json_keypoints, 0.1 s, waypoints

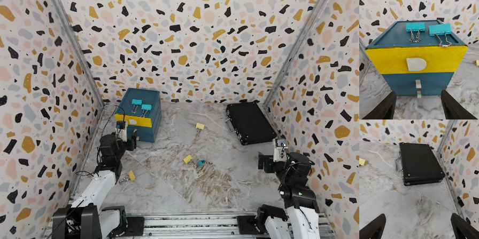R 233 -347 210, 88 -14 -46, -7 -98 16, 89. L 361 294 193, 95 -15 -26, -16 -99 -1, 62. Camera -147 76 874, 66 -3 -75, -1 -100 3
{"right": {"points": [128.3, -330.1, 265.6, 237.0, -292.8, 201.0, 229.7, -400.3, 218.9]}, "left": {"points": [246.6, 311.9, 223.9, 354.5, 253.5, 192.0, 367.6, 334.2, 193.1]}}

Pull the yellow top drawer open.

{"right": {"points": [128.6, -329.8, 265.9, 237.3, -292.6, 201.4, 229.9, -400.1, 219.2]}, "left": {"points": [257.1, 313.4, 213.1, 368.2, 255.0, 195.7, 380.9, 335.0, 197.0]}}
